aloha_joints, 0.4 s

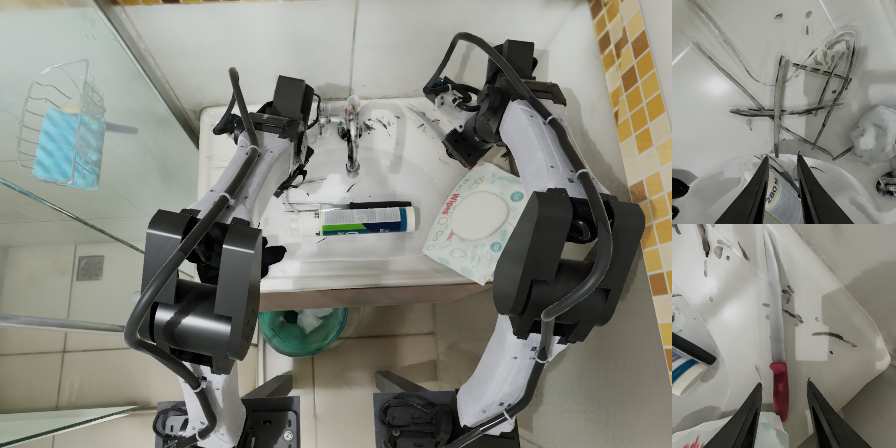R joints -9 127 97 -47 -4 -51, 473 -233 34, 24 5 -97, 65 -75 13, 44. L joints -14 124 86 -42 -9 -64, 438 94 14, 22 12 -97, 78 -62 10, 27. Camera 136 12 769, 26 -2 -97, -4 -100 1
[-0.237, 2.164, 1.507, -0.728, -0.156, -1.121, 0.29, -0.161, 2.224, 1.696, -0.816, -0.074, -0.882, 0.48]

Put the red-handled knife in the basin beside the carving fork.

[-0.235, 2.181, 1.457, -0.693, -0.149, -1.120, 0.28, -0.162, 2.245, 1.655, -0.786, -0.076, -0.883, 0.47]
